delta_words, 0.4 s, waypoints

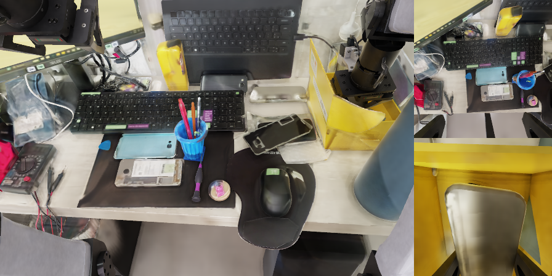R 304 468 474, 7 98 18, 100 -8 3, 58. L -219 228 379, 5 88 47, 100 -2 -8, 92. Camera 530, -4 77 64, 100 5 0

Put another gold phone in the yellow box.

R down 19 near 2 tipnear 2 cw 1 close 11 L right 0 open 1
